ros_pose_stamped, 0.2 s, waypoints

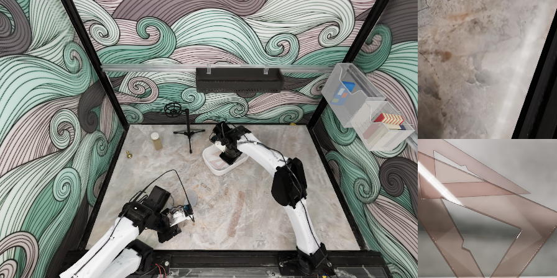R 422 -48 107, 29 -8 -95, 69 -67 27, 32. L 99 176 85, 1 -47 -88, -91 -36 18, 0. Camera -121 54 884, 65 1 -76, 1 -100 0
right_pose: {position: {x: 0.4217, y: -0.0482, z: 0.1074}, orientation: {x: 0.906, y: 0.395, z: 0.121, w: 0.095}}
right_gripper: {position: 0.0316}
left_pose: {position: {x: 0.0993, y: 0.1760, z: 0.0846}, orientation: {x: 0.815, y: -0.528, z: 0.136, w: 0.198}}
left_gripper: {position: 0.0000}

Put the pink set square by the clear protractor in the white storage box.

right_pose: {position: {x: 0.4636, y: -0.0601, z: 0.1228}, orientation: {x: 0.875, y: 0.444, z: 0.165, w: 0.104}}
right_gripper: {position: 0.0292}
left_pose: {position: {x: 0.1012, y: 0.1708, z: 0.0878}, orientation: {x: 0.787, y: -0.571, z: 0.168, w: 0.164}}
